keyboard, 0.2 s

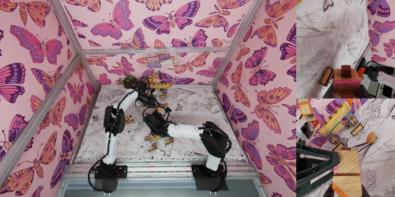R 54 752 467, 8 40 91, 71 62 -33, 31. L 56 740 509, 82 54 -18, 50 -83 -23, 31. Camera 908, -1 79 62, 100 2 0

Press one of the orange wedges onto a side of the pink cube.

R> x31 L> x31
